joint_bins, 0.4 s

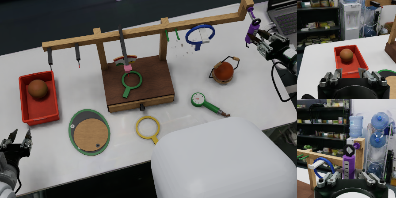R joints -42 -6 -15 98 88 13 -15, 571 -440 330, 91 33 -26, 34 -94 -2, 30. L joints 61 1 9 -114 -82 -6 -13, 499 360 179, 83 -20 -53, -23 -97 0, 41. Camera -31 79 1314, 42 -12 -90, -27 -96 0

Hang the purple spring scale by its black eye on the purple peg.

131 143 135 121 119 120 134 0 128 128 128 128 128 128 128 113
